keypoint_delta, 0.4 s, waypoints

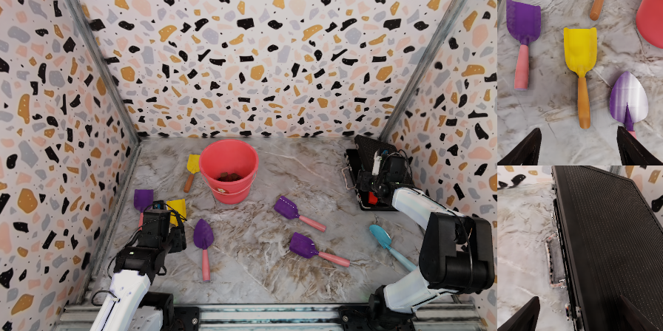R 448 743 564, 20 68 70, 97 -5 -23, 76. L -244 748 348, -11 79 61, 98 0 17, 70. Camera 871, 0 76 65, 100 0 0

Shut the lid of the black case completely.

R486538503492500501500509493 L501500501502501498493500495
